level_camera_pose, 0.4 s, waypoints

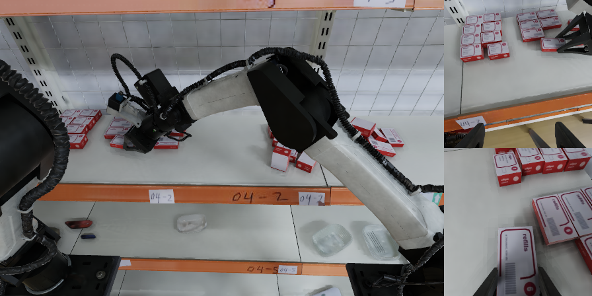R -253 447 527, -76 62 21, 27 0 96, 36. L -406 336 360, 17 65 74, 98 -1 -21, 68. Camera 473, -2 67 74, 100 3 0
R437612382424562521527500596036 L399584340517565574598499479068

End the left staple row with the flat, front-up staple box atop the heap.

R432607383420555523525495597022 L399584340517565574598499479069
